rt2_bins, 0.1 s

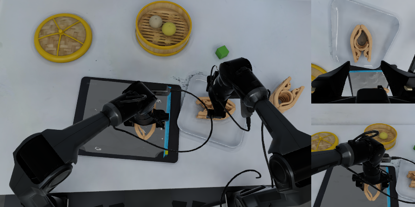R 297 -200 101, -1 8 -100, -100 9 2, 84. L 243 9 72, -1 -6 -100, 8 100 -6, 68. Camera 3 26 901, 34 -6 -94, -3 -100 5

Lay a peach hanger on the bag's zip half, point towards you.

0 129 127 127 126 128 129 36 127 127 125 130 129 130 97
